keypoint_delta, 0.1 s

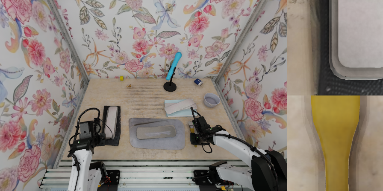R 319 842 323, 1 97 25, 100 0 -4, 17. L -260 770 315, -1 87 50, 100 0 2, 39. Camera 863, 0 77 64, 100 1 0

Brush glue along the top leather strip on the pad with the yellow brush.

R500502502478501500522500498 L500500500495500500504500501
